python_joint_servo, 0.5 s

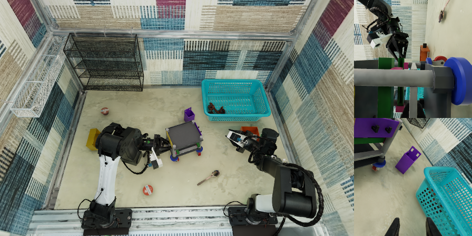R joints -11 77 23 27 -51 -59, 332 -237 131, 70 65 -29, 68 -47 57, 30. L joints -19 130 42 89 76 90, 300 30 78, -8 -100 0, -1 0 -100, 6. Camera -168 33 982, 57 -3 -82, -2 -100 1
right.servo_j([-0.198, 1.337, 0.398, 0.471, -0.899, -1.023])
right.gripper.move(0.030)
left.servo_j([-0.334, 2.274, 0.726, 1.551, 1.320, 1.574])
left.gripper.move(0.006)

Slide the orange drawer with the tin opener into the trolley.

right.servo_j([-0.254, 1.166, 0.387, 0.138, -0.674, -0.758])
right.gripper.move(0.031)
left.gripper.move(0.000)
